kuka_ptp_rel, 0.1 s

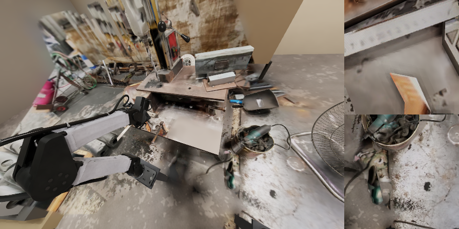R joints -13 78 99 -85 -5 -12, 277 -357 300, 46 -1 -89, 1 -100 1, 92. L joints 6 73 37 -29 -36 -49, 253 440 83, 28 63 -72, 91 -42 -2, 59. Camera 53 3 549, 49 41 -77, 42 -88 -21

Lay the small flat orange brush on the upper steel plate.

L: PTP_REL {A1 0.64, A2 0.96, A3 -0.21, A4 1.36, A5 0.82, A6 0.55}
L: GRIP(59.2)
